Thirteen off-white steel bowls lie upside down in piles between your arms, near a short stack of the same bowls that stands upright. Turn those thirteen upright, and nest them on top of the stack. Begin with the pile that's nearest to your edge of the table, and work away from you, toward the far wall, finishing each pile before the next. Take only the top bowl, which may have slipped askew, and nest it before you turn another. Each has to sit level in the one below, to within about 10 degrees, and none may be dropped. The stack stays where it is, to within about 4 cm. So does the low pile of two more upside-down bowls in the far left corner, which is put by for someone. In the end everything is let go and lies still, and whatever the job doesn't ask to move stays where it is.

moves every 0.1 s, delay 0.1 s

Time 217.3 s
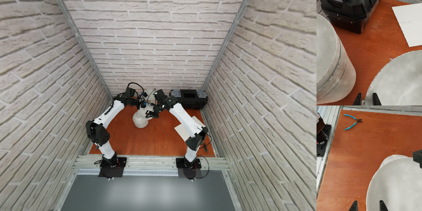C551 R480639343425566500493492599023 L479657382573561531539500408012

R510479540493517516500 L484465513497474498490
R514487557493522523500 L473454518500460497490
R520483566495524529500 L464446521504449496490
R530480565498522530500 L459448516505442495490
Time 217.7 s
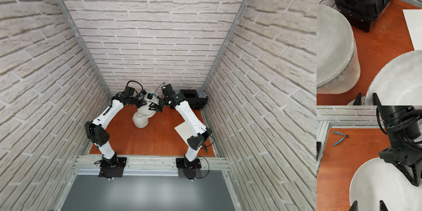C551 R486633358415551513512494599023 L473652385563563545560497420012

R535477562501519531500 L458452513506440495490
R540484552503516529500 L463462511505442494490
R544490544503513527500 L464469512505443495490
R547495533504511524500 L472469525505452495490
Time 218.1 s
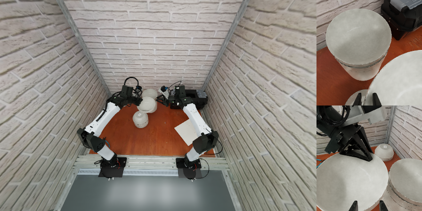C551 R501629375409525532532495595023 L466644387536563569589500454012

R550496525506509522500 L479462538506460495490
R548504516506508518500 L489468555507472495490
R546510510505508515500 L496483559506482496490
R533522510500507511500 L496495549504487497490
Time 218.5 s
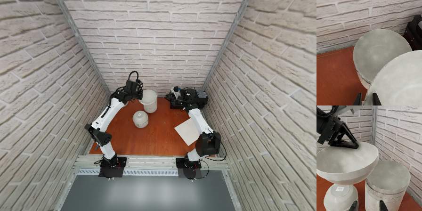C551 R519631381409505542542494591023 L466635400521559578597499474012

R523532511495507508500 L492496542505488496490
R511525510494505506500 L491489525505490496490
R504520509493504505500 L492482513506491496490
R503516509492504504500 L493479505507491496490
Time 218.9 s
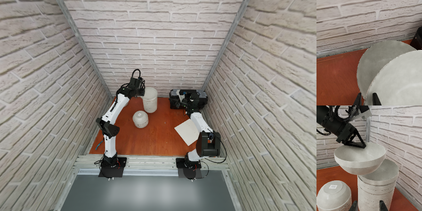C551 R524634382410500544544492589023 L465639410518561577597500478012

R503518510490505504500 L494481504507492496490
R503521511488505503500 L494483504506492496490
R503522511488505503500 L494483504506492496490
R503520510489504503500 L495483504506492496490
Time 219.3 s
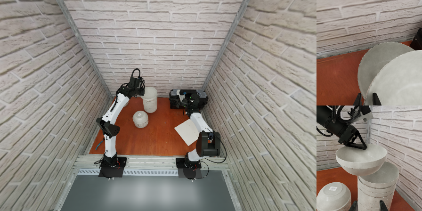C551 R524635382410499544544493590023 L465639410518560578598499479011

R503515509492504502500 L495483504506493497490
R502508506495503501500 L496485503505495497490
R501500503 L497487502504497498490
L499489500503499499490
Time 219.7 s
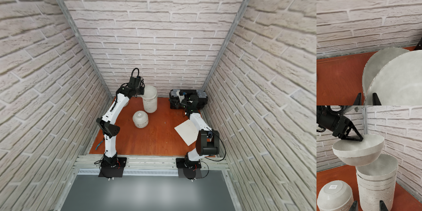C551 R524639384412501547547501588023 L463637411514557581599497485011

L500492499
L500496499
hold
R500498499
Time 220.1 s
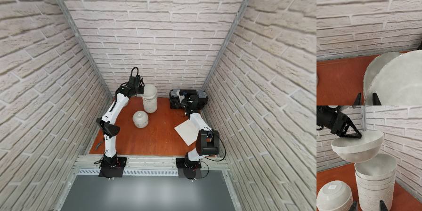C551 R525639384412501547548502588023 L463635412514556582599497486011

R500498499
R500497499
R499497499 L501499498
R499497499
R499497499
R500497499
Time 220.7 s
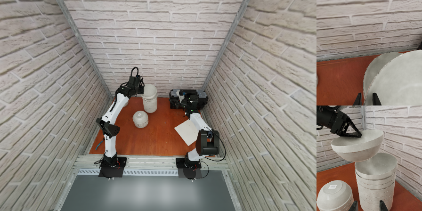C551 R525640384412501547548503588023 L463635412514556582599497486011

R500497500
R500497500
R500497500
R500497500
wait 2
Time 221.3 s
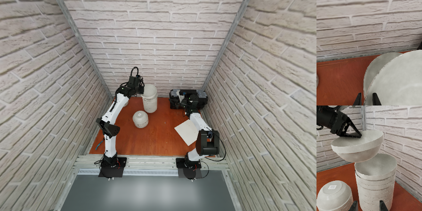C551 R525639384412501547548502588023 L463635411514556582599498485011

hold
hold
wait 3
L498506511500496499490
L496512522500493498490
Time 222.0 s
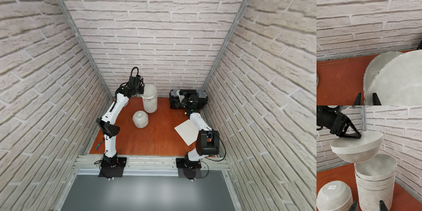C551 R525639384412501547548501588023 L463634411514556582599498485011

L497521532501491497490
L498539540499489497490
L500555538495490500490
L499556535493491501490
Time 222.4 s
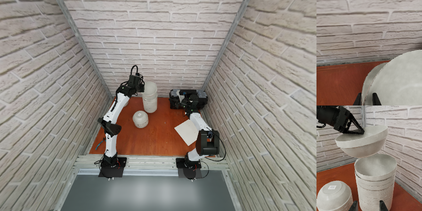C551 R525639384412501547548501588023 L464635416512552584599494490011

L497548529496493500490
L496538524499494499490
L495535518499495500490
L495531514499496500490
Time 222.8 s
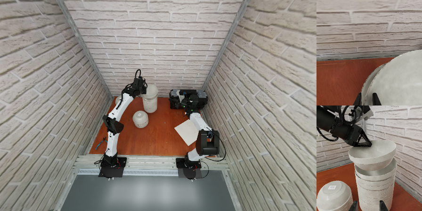C551 R525639384412501547548501588023 L465648421509557581600495493011

L495523511499497500490
L495521509499498500490
L495515507
L495514506
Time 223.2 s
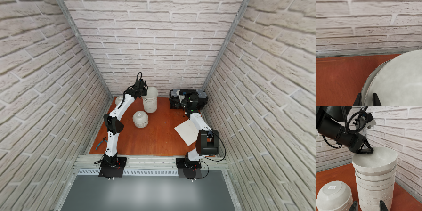C551 R525639384412501547548501588023 L465652423508558581600496493011

L496511504
L496510504
L496510504
L496510503
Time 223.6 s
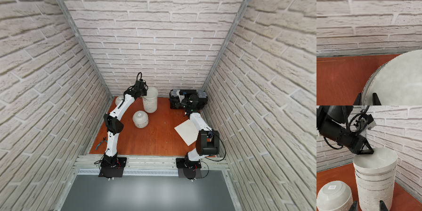C551 R525639384412501547548501588023 L465653423508558581600496494011

L497508503
L498505502
hold
hold
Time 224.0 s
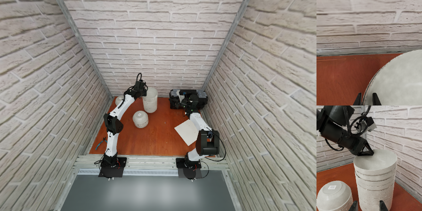C551 R525639384412501547548501588023 L464655424507559581600496494011

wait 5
L500502500
hold
hold
hold
hold
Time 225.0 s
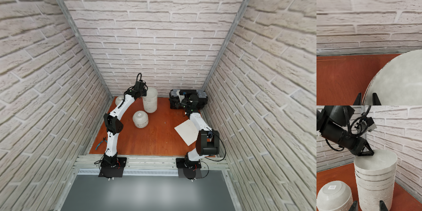C551 R525639384412501547548501588023 L464655424507559581600495495011

hold
L497497493498499501540
L495494485497499501540
L494483470494502504540
L494475455492505507540
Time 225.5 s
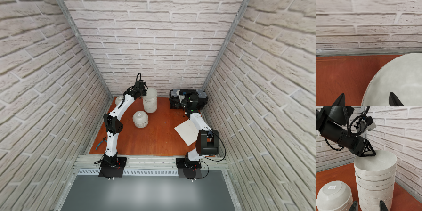C551 R525639384412501547548501588023 L463652422507558581600494495055

R500498500501501501500 L481477442486517516538
R501495501 L472480435482528523519
R491506504497501506500 L461506437478542529500
R481518507493501511500 L453532443476550532500
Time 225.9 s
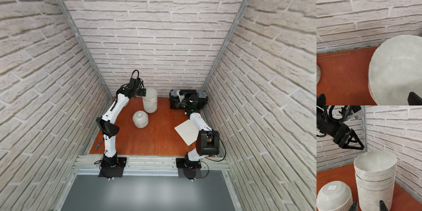C551 R524638384412500548548501588023 L458640408514564575597506476093

R464540509484499516500 L453559444474555529500
R453562511476498519500 L462575443473559524500
R447575508470497520500 L475577438477561514500
R445574502469498521500 L481569434482562505500
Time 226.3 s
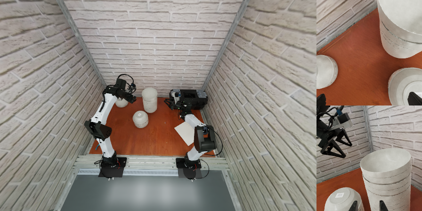C551 R510652385410496544542524587023 L439656395525583550573518434093

R445567495472498519500 L489560433489556495500
R444563491474498518500 L496551435494551488500
R452554492480499513500 L506545445496539486500
R459549494484500509500 L512538459497528486500
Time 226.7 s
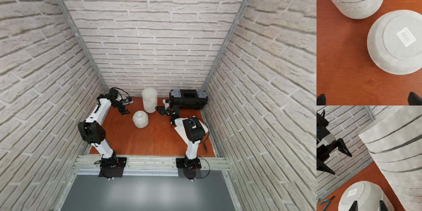C551 R490674382408495540531554578023 L432676376545586525539506408093

R471536498490500505500 L517529471497518490500
R478526501494500503500 L518523476495511492500
R487514503 L515512482495507495500
R494508503 L512505486495505495500
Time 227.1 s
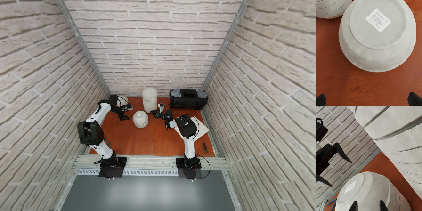C551 R482682382408496539528562573023 L434684371552583519529504404093

R498508501 L511502487495505496500
R498509500 L509502485494504496500
R498510500 L509503484493504496500
R498510500 L509503484493504496500
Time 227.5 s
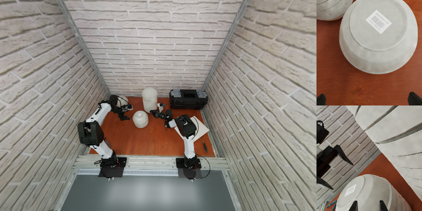C551 R482681382408495540528562574023 L434684372553582520528506404093

R498510500 L508504484493504497500
R498507499 L506504486493502498500
R499502499 L503504489494501499500
L501503493496500499500
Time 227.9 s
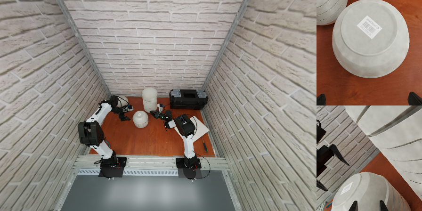C551 R481684382408495540528563573023 L436684369556581516525502403093

L499503497
L499502499
L499501501
L498501502
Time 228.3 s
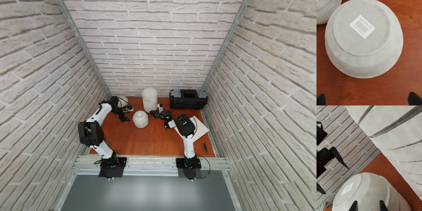C551 R481684382408495540528562573023 L437684368556581514525499403093

L498501502
L499501502
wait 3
R502512495502501500500 L501516510502499501500
R504523490505502502500 L503532519505498501500
R498540493503502501500 L507544519504498501500
R490551498500501499500 L510548517502498501500
R486538503499500499500 L512536511501499501500
